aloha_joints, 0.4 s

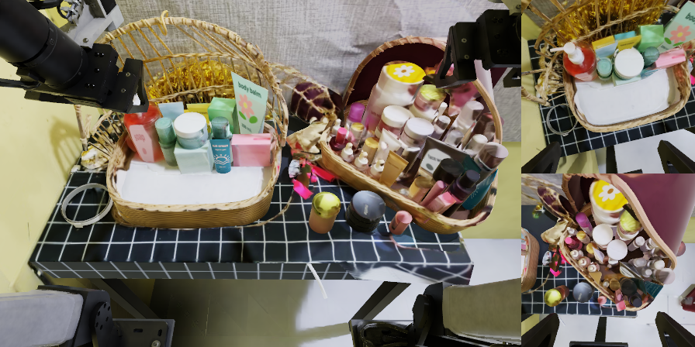R joints -12 76 99 -85 -6 -11, 271 -288 304, 46 2 -89, 1 -100 -2, 92. L joints -6 70 86 -78 4 5, 263 213 274, 46 -12 -88, -22 -98 2, 92. Camera -90 0 551, 62 1 -78, 1 -100 0
[-0.107, 1.216, 1.501, -1.354, 0.075, 0.087, 1.00, -0.215, 1.324, 1.720, -1.487, -0.108, -0.195, 1.00]

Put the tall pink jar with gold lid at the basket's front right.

[-0.361, 1.153, 1.384, -1.230, -0.023, -0.068, 1.00, -0.215, 1.324, 1.720, -1.487, -0.108, -0.195, 1.00]
